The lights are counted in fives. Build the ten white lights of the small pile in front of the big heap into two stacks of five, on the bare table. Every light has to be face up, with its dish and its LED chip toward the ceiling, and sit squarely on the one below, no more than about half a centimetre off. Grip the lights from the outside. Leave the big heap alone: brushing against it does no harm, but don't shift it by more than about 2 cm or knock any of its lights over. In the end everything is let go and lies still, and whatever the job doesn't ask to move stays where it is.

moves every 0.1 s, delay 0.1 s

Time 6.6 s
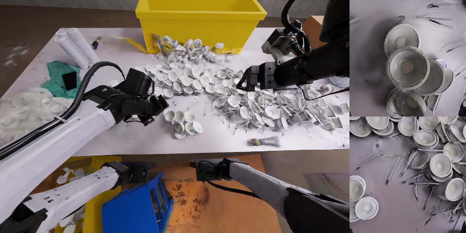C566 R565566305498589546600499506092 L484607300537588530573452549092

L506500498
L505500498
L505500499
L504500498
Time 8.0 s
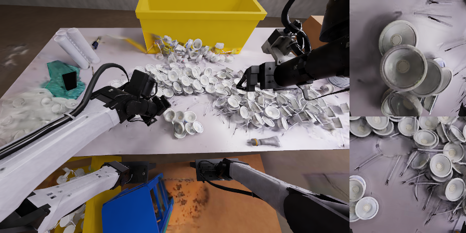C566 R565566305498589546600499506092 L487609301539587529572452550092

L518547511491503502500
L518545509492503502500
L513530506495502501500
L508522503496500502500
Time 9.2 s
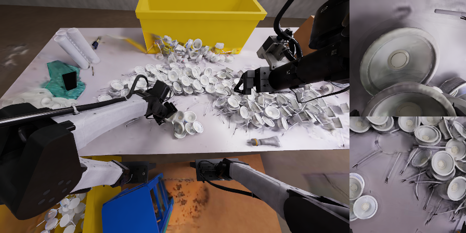C566 R565572305497590544600500508092 L495630305537592515575461553075

R483532487507463505500 L500488503503500499488
R479535488508456506500 L500479503505500498488
R476537489510452507500 L484474496507505504494
R474536489512450508500 L469471490508511510494
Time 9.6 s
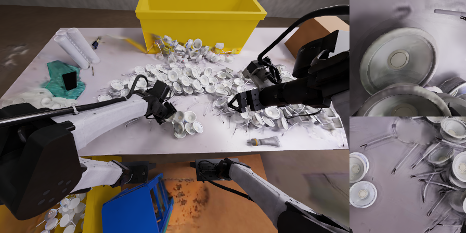C566 R563586300480589541593504537092 L494630304537592515576461552069

R475534489514449508500 L456481486513521518494
R476533491515449508500 L448495486516528523504
R477536492515449509500 L441509481517532528500
R478537492515450509500 L436517476515534532500
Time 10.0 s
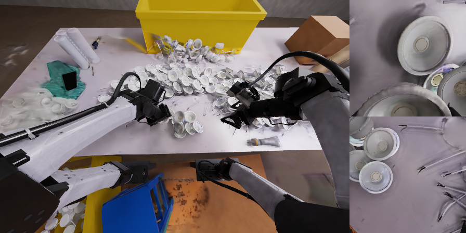C566 R558600295455585528566510575092 L484625298526595518589469533069

R480535491515452509500 L440518480514531529500
R481534490515455509500 L445517486512528526500
R484528493514467507500 L459516494508519519500
R487523495512477505500 L470515499505512512500
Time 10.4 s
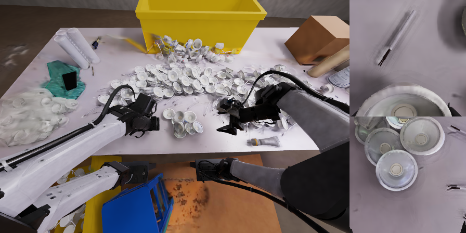C566 R553614291439579509526509596092 L468631291508597523600491502069

R489511498509487504500 L481509501503507507500
R491503500506493504500 L487505499502504505500
R493499502505496504500 L492502499501502503500
R494498503504498504500 L492501499
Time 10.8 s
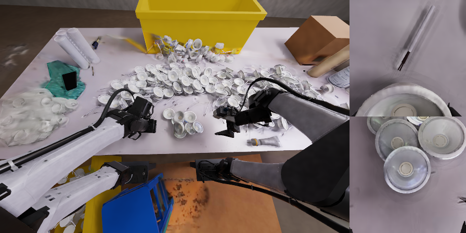C566 R552619289437577505512503599092 L464634291504597526600497494069

R494498502503499504500 L492501499
R494498502502499503500 L493501499
R495498502501499503500 L494500499
R497499502 L496499500
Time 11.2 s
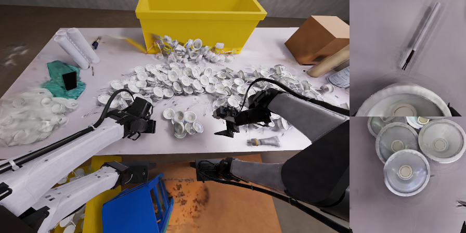C566 R551619289435576506510501599092 L463634291503597525600498494069

R499499502 L498499501
hold
hold
hold
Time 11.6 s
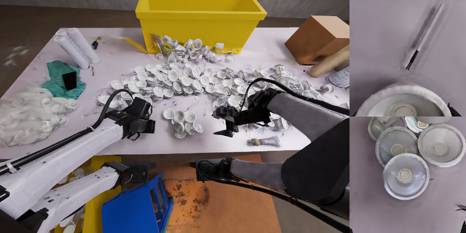C566 R550619290434575506510501599092 L462634291503596526600499494069

hold
R496505502499500499500 L501503501
R490509504497500499500 L501505502
R481518504491501500500 L500507500498500501500
R474525502485503502500 L499509497496500502500
R475524499484505502500 L499508497496500502500
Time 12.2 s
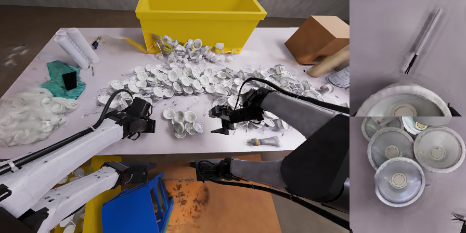C566 R546622293435576503506500600092 L463635292503596527600499494069

R479518497486506501500 L499506498497500501500
R489509497490506501500 L500504499
R495505496492505501500 L500504499
R499503496494504501500 L500504499
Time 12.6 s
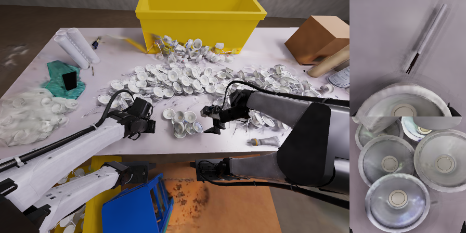C566 R540628293434575497507510599092 L462635292502597526600499494069

R499502496496503500500 L500503499
R499501497497503500500 L500502499
R499501497497503500500
R499500498
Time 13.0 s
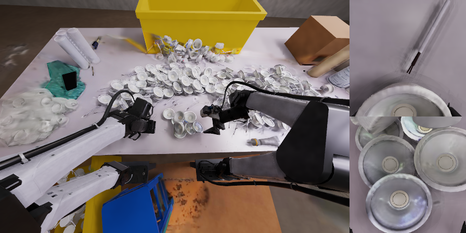C566 R540628293434575496509513599092 L462636291502597525600500494069

R500500499
hold
R494505498497500500500 L501500500500500500524
R489511497495500501500 L501500500500500500524
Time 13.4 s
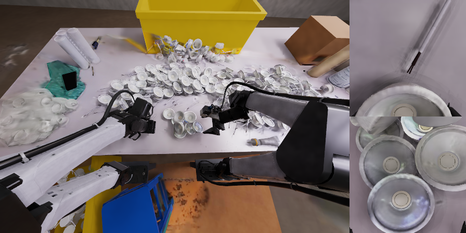C566 R540628292434575496511515598092 L462636291501597524600500494074

R485515495491500501500 L501500500500500500514
R485518494487501502500
R487515495488501501500 L501490499502500499500
R490511497490501501500 L502481498505500498500
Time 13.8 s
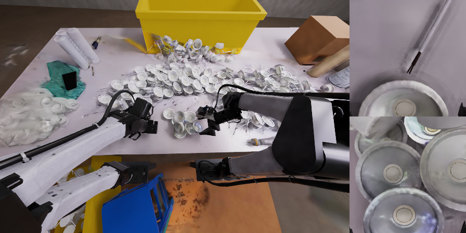C566 R535633291433574489509523597092 L462637291501597524600500494091

R495506499495501501500 L510470495509508496500
R498503501 L519463493512515493500
R500501502499501500494 L528468489516524490500
R500501501499500500494 L533475486520531488500
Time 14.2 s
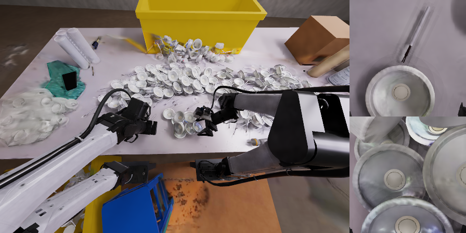C566 R533635290433573485510528595091 L464628290507594533599497487091

R500501501499500500488 L535484482521535487500
R500501501500500500488 L536488479521537488500
R500501502500500500488 L538489478522539488500
R500501501500500500488 L539490476523540488500
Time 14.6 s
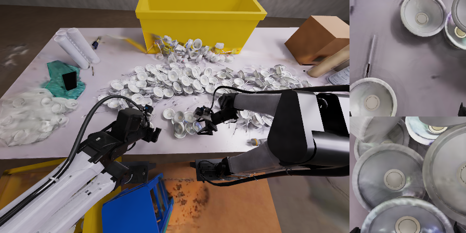C566 R533635290433573485510529595076 L474621287533580551589491455091

R500490501503500500488 L537491476521538489500
R500479502507500499488 L536492476520537490500
R502460505510509494494 L533492477515530492500
R505445507512517490494 L530495476510524494500
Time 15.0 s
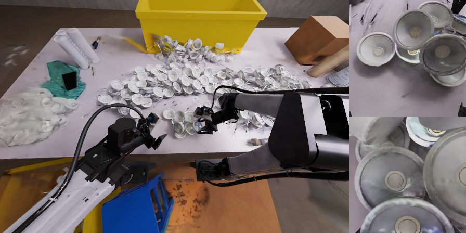C566 R533632291433573488511526596068 L484616284560560553568497427091

R516448515506530485494 L521497481506516497500
R527460521498539482504 L512499487503510498500
R538485531492545480500 L506501492501506499500
R545502536491548478500 L505501493500505499500
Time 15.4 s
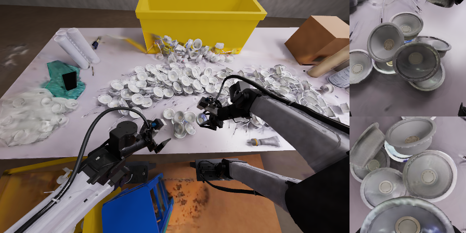C566 R536617296443581512538514591068 L489615280568555548558500418091

R545519536492549477500 L505501494500504499500
R545528535492550476500 L505501494500504499500
R541536526491545478500 L504501495500503499500
R539541517490542480500 L502501496
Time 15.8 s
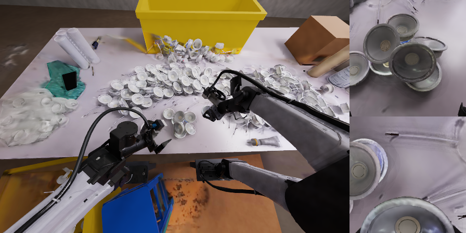C566 R547622309469591528575506565068 L490615279570555547556500417091

R535536506491530485500 L501500498
R530529499493519490500
R522516497496511493500
R516508497498506495500
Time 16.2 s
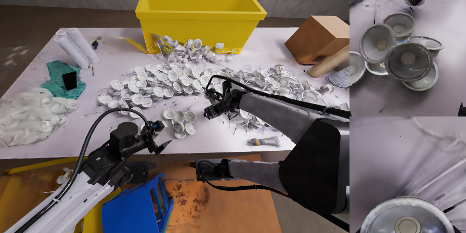C566 R553632312486596525590501544068 L490615278571554546554500416091

R512503498500504496500
R511502498500504496500
R511502498500503496500
R511502498500503496500
